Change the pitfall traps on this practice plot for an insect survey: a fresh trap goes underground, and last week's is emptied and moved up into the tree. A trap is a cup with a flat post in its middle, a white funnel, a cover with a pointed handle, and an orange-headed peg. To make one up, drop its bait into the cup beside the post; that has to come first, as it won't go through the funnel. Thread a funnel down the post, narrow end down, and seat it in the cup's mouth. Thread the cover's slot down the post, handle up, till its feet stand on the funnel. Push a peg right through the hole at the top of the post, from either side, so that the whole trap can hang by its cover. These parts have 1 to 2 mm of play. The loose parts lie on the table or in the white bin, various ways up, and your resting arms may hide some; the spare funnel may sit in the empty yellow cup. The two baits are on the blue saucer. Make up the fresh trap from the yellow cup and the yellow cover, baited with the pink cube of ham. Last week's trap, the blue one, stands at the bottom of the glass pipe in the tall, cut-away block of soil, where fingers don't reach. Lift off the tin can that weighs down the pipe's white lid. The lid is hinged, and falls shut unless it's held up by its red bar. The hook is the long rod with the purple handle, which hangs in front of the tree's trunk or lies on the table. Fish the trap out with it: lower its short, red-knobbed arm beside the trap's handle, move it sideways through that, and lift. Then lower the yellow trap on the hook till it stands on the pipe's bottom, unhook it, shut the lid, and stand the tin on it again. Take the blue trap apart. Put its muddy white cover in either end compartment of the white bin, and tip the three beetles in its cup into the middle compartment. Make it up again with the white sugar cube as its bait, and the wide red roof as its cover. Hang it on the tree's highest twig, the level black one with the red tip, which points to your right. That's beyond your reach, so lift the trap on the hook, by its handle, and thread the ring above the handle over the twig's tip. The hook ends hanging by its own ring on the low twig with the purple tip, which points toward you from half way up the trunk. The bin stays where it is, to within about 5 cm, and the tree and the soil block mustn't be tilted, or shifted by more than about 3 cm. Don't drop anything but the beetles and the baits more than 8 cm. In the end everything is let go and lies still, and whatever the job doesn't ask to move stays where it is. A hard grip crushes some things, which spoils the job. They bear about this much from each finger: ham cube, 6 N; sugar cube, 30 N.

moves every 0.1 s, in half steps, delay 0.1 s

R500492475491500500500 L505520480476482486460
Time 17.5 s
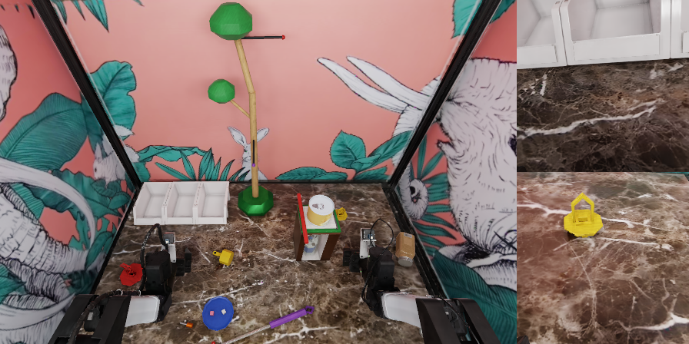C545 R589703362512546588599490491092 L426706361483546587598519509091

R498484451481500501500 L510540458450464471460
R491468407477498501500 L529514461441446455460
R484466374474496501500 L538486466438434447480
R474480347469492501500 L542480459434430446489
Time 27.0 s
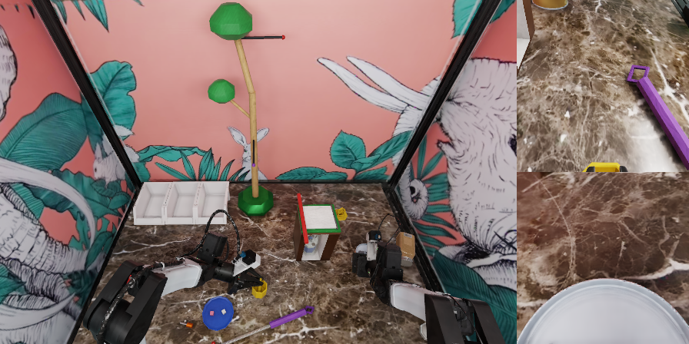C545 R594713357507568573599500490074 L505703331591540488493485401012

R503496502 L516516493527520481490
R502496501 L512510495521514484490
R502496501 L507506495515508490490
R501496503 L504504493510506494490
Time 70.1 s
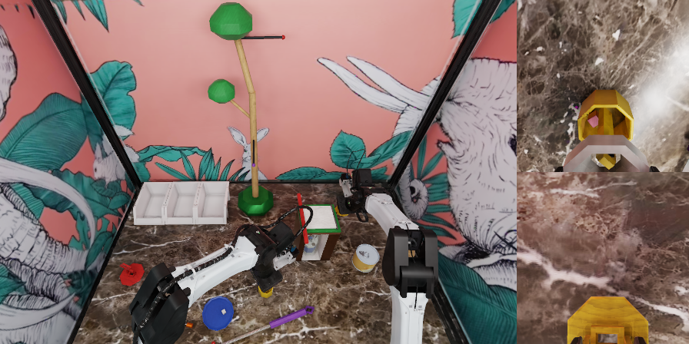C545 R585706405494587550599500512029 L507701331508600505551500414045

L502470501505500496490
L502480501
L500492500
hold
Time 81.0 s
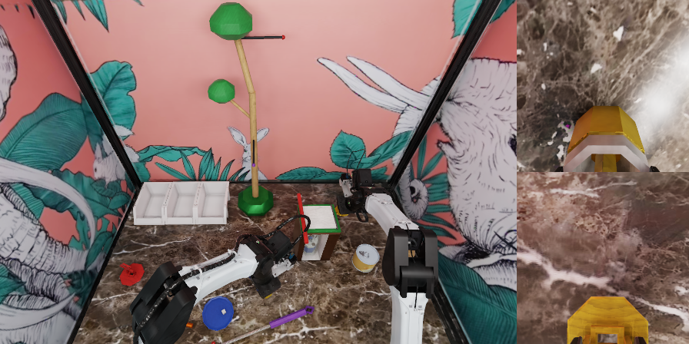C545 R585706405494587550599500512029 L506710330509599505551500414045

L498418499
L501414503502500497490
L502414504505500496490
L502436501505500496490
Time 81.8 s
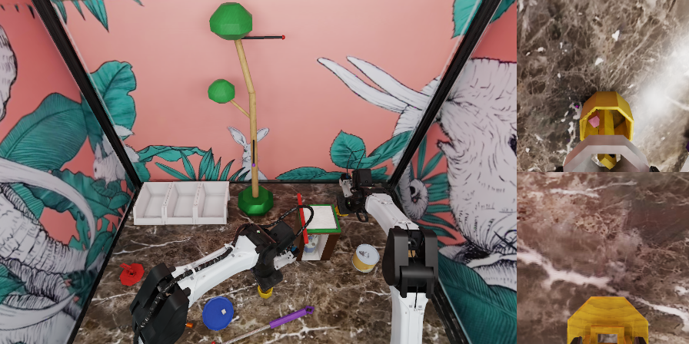C545 R585706405494587550599500512029 L507700331508600505551500414045

L500472500505500496490
L502470501506500494490
L502470501506500494490
L501470503506500494490
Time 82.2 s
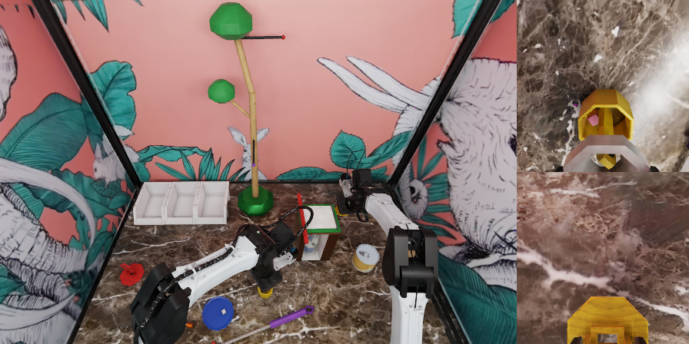C545 R585706405494587550599500512029 L507701331507600504551500414045

L502472501505500496490
L500482500
L500492500
hold
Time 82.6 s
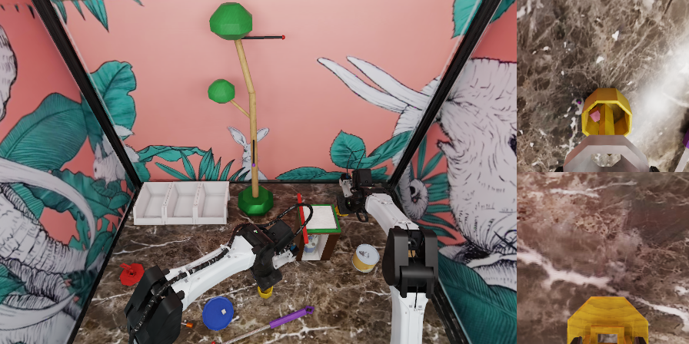C545 R585706405494587550599500512029 L507697331510599506551501414045

hold
hold
L503498502
hold
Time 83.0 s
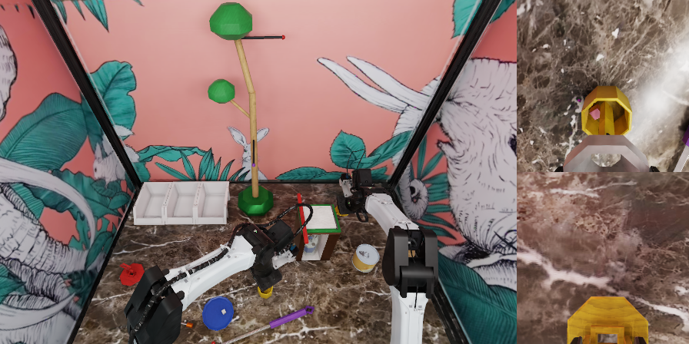C545 R585706405494587550599500512029 L507697331509599506551501414045

hold
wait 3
L500504500503500495490
L500506500506500490490
L498516499505500491490
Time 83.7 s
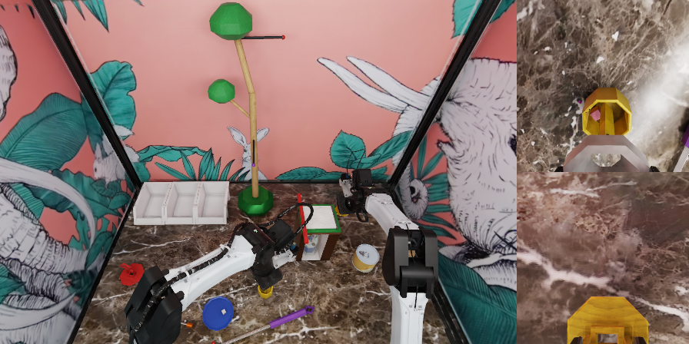C545 R585706405494587550599500512029 L507697331510599507551501414045

L500520500505500491490
L506532506504500493490
L506542506504500493490
L506534506503500495490
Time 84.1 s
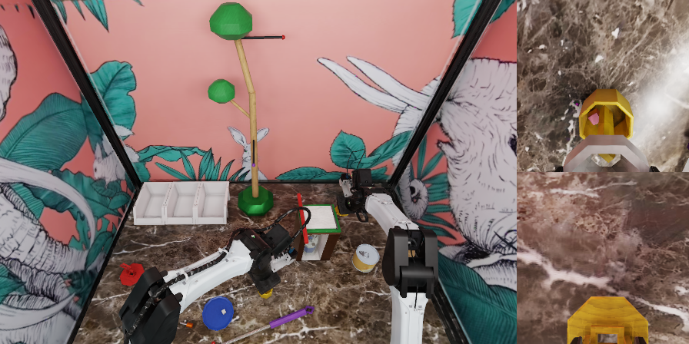C545 R585706405494587550599500512029 L506701330511599508551501414045

L506534506501500494490
L506532506501500494490
L502538504
L501538503
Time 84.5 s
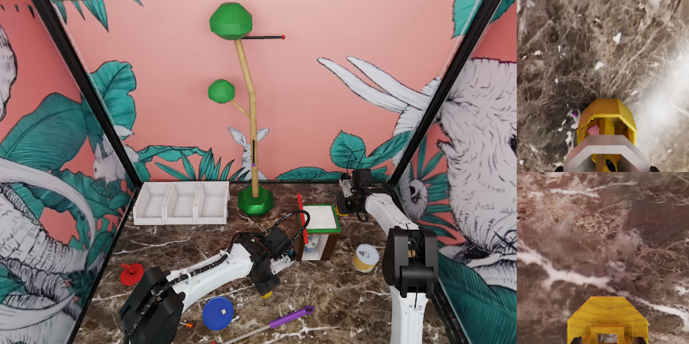C545 R585706405494587550599500512029 L507704331513599509551502414045

L502532504
L502534501
L498538499
L495542497
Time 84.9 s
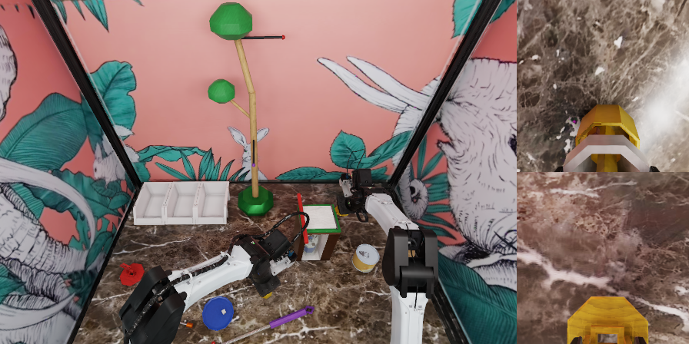C545 R585706405494587550599500512029 L507706331514598511551502414045

L495540497495500502490
L498532496
L499530497
L497528498
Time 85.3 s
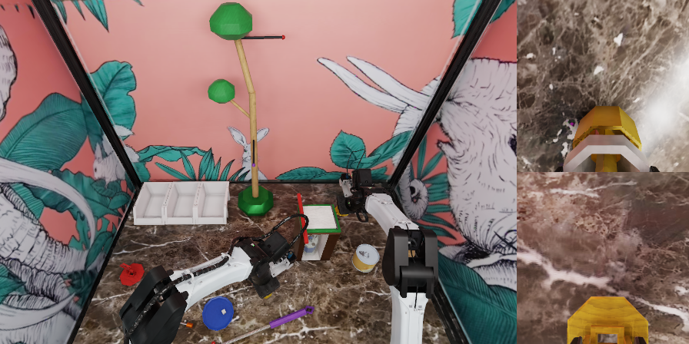C545 R585706405494587550599500512029 L507708331514598511551502414045

L497528498
L497528498
L498528496
L498526496
L498516495
L501506498
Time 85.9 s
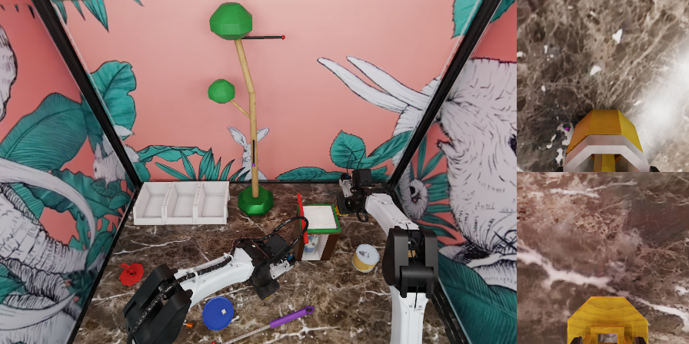C545 R585706405494587550599500512029 L507711330513599509551501414045

L500504500
L500504500
L498504499
L498504499
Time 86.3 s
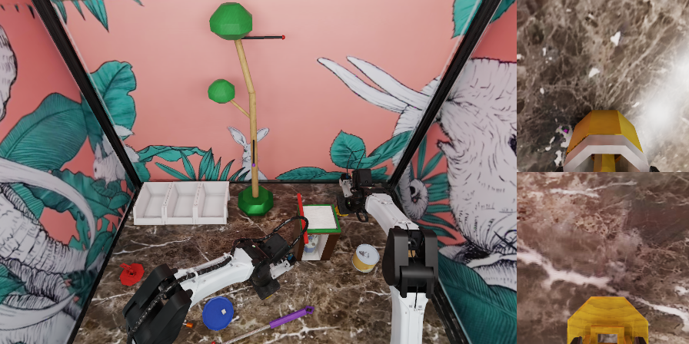C545 R585706405494587550599500512029 L507711330514599509551501414045

L498504499
L498504499
L498504499
L498504499
L498504499
R499476477500490500490 L498504499499500502515
R499454453503480499490 L498504499499500502515
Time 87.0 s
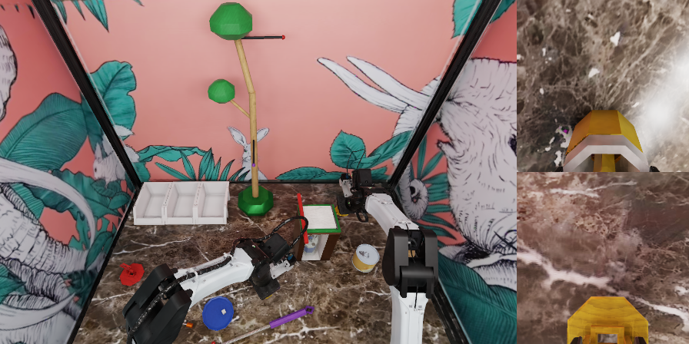C545 R585707405494587549599500512029 L507711330514599509551500414045

R497418416504470500490 L498504499499500502514
R498372398511462501490 L500494500
R504342387514460503490 L495456497502500501500
R504342380513458505490 L485430489498500503500
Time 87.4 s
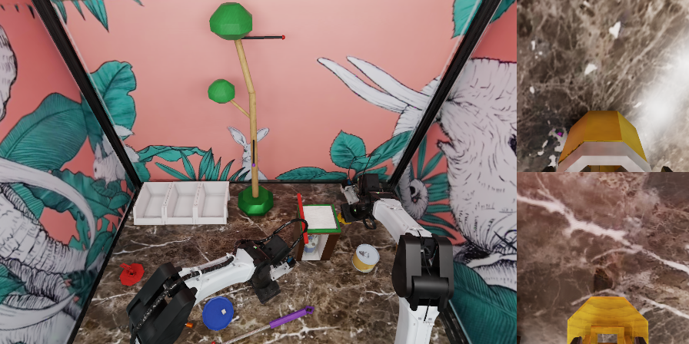C545 R585699392488588547597501524029 L506714330512599506551500414059

R498366370506456506490 L479390484499504497500
R492388360499456506490 L477356480503508490500
R488398355497456505490 L466330474508514477500
R483398352497458505490 L459324470512520467500
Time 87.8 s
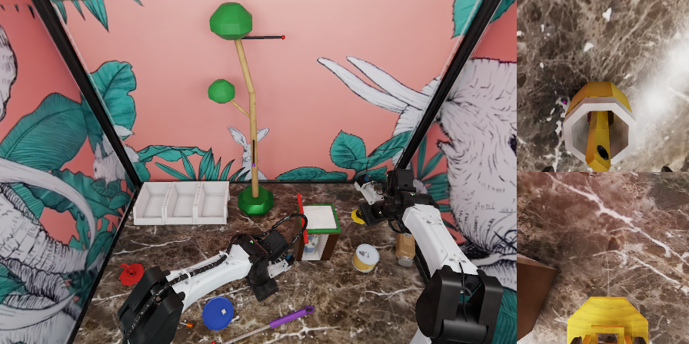C545 R587676376479584551592499540029 L504703328513599505549499413059

R465402356500460504490 L450338462513538450500
R446410361502464504490 L449356457514554434500
R414432368502462504490 L448396459515564426500
R391456372502460505490 L460418466518570416500
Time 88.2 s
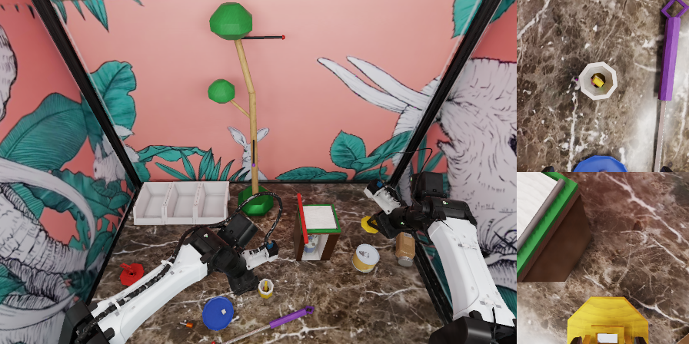C545 R585660357472582550584496554029 L494679325538592508535494407059

R369488382497464505490 L472442480524570413500
R365506393493472505490 L479452488530568411500
R364516407494476503490 L483482506530560416500
R372518418496482502490 L484508521528550422500
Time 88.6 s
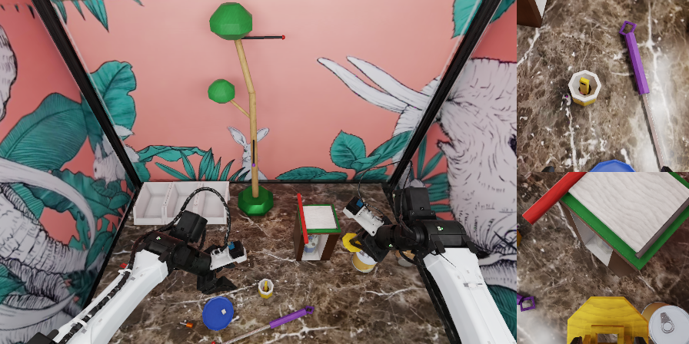C545 R563658340461582543571497570029 L484676324570572499509490401059

R369524439502478501490 L502552540526540434500
R364528455505474503490 L519584552524534445500
R363542482507472504490 L527578545519524458500
R363556498507470504490 L527564538513518468500
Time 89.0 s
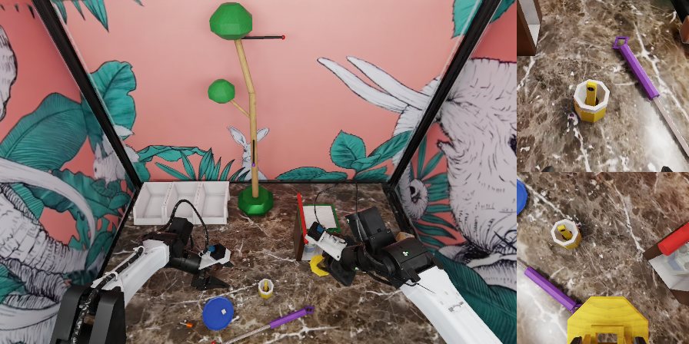C545 R540664327454583532555498583029 L481690330585551488491492401059

R370576518504470500490 L519522523511510476500
R374588527503466499490 L515494513510506483500
R381586536503468499490 L512474507511504485500
R384584538504468500490 L510472503507502488500
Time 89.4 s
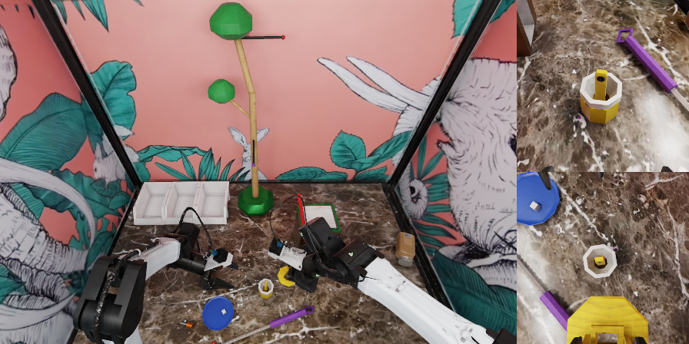C545 R519679327452585521539500592029 L483699333588545485485496401059

R415572523502474501490 L508474502504502489500
R442556513502480504490 L508474502501502489500
R466518508505488507490 L506478501502500492500
R477498503505492507490 L503482502
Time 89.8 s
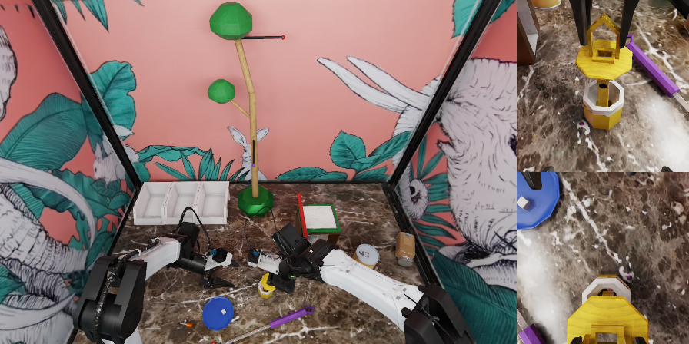C545 R509695330454588513529501596029 L484698334589542485484499401059

R486494497503492506490 L502488501
R491498492500494504490 L500490500
R492498491498494503490 L500492500
R493500492498494503490 L500496500
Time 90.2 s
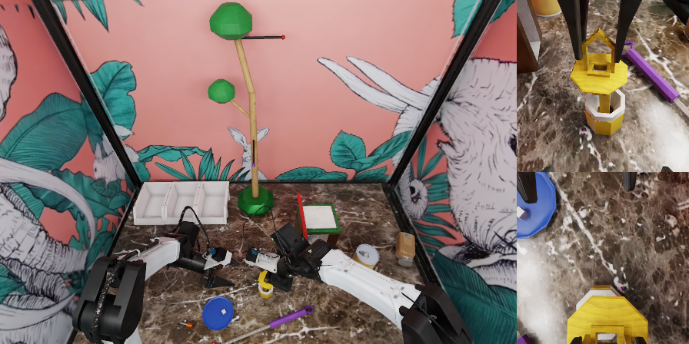C545 R507694331452587514528499596029 L484696334590541486484500401059

R493500492
R497500494
R498500495
hold
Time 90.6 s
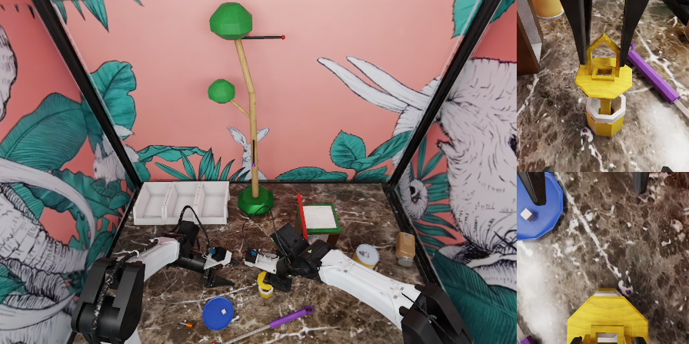C545 R506694331451586513526500597029 L484696334590541486484501401059

hold
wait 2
R499506502
R496512502503500499490
R496518502
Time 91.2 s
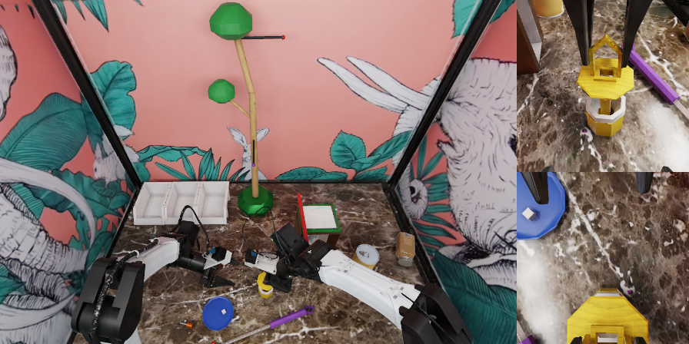C545 R506694330450586512525501597029 L484696334590541486485500401059

R497520505
R498520508
R500518509
R502520505
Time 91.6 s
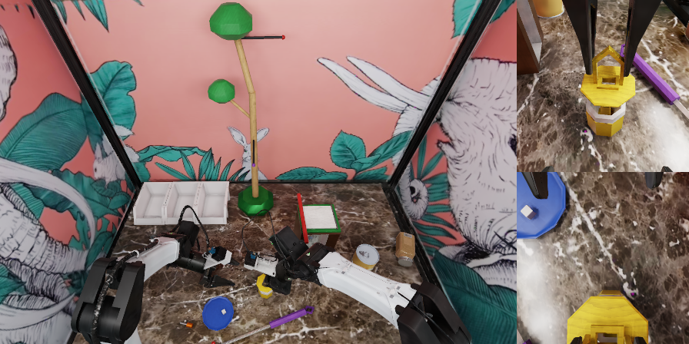C545 R506697330450586512524501597029 L484696334590541486485500401059

R504520505501502498490
R504516505
R502512504
R502508505
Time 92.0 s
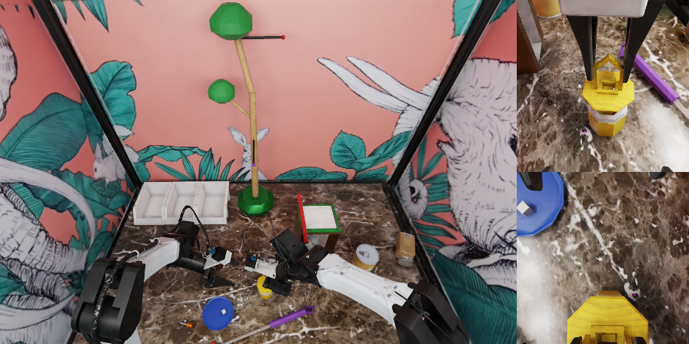C545 R506699330450586512524500597029 L484696334590541486485500401059

R502506505
R502506505
R503506506
R502504504
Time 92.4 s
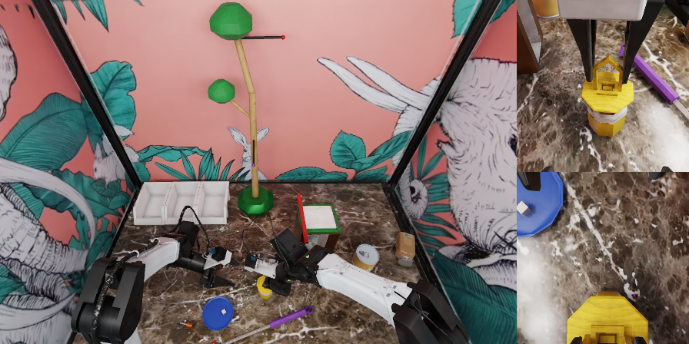C545 R506700330450586512524500597029 L484696334590541486485500401059

R502502504
R502500504
R502500504
hold
